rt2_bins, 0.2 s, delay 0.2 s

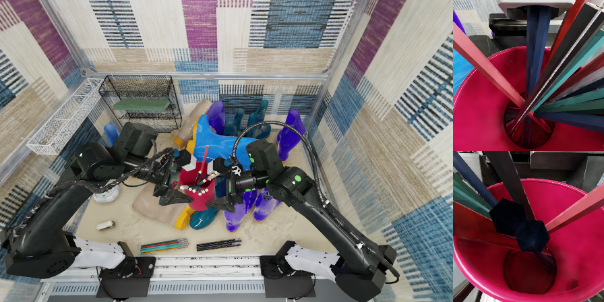R 139 -27 368, -1 92 -38, 100 1 0, 93. L 143 28 390, -1 -80 -60, -100 -1 2, 90. Camera -133 -68 868, 64 -1 -77, -1 -100 1

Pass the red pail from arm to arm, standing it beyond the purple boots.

0 128 127 128 128 128 128 0 128 128 128 128 128 128 35
